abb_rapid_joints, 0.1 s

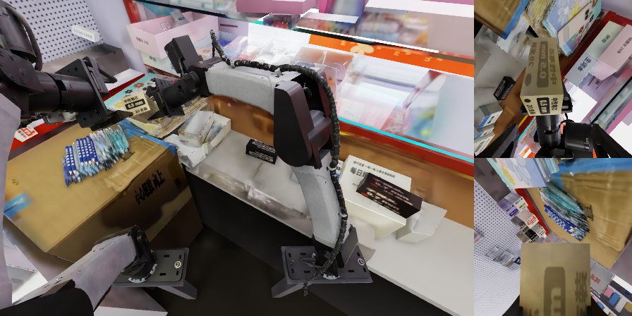R joints 44 125 114 -27 -38 102, 351 246 299, 2 87 -48, -63 -36 -69, 41. L joints 22 54 71 -56 29 -97, 265 251 394, 80 -19 -56, 59 35 73, 73. Camera -104 5 624, 65 -2 -76, -2 -100 1
T_ROB_R: MoveAbsJ [43.7,124.5,113.8,-27.3,-38.1,102.2], vmax, fine, tool0;
T_ROB_R: g_MoveTo 41.3;
T_ROB_L: MoveAbsJ [21.9,54.0,70.6,-56.5,28.5,-96.6], vmax, fine, tool0;
T_ROB_L: g_MoveTo 73.5;

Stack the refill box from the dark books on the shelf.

T_ROB_R: MoveAbsJ [43.7,124.2,113.8,-27.5,-37.8,101.9], vmax, fine, tool0;
T_ROB_R: g_MoveTo 28.7;
T_ROB_L: MoveAbsJ [21.3,53.8,69.3,-57.6,28.9,-97.4], vmax, fine, tool0;
T_ROB_L: g_MoveTo 74.4;
